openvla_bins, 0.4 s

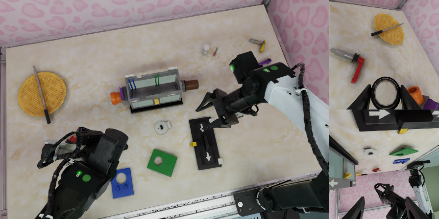R 116 28 641, -72 44 54, 24 88 -40, 59. L -250 79 630, -58 -40 71, 28 -92 -28, 41. Camera 767, 0 -28 -96

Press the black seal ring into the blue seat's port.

128 132 125 120 126 126 161 163 125 127 136 146 144 82
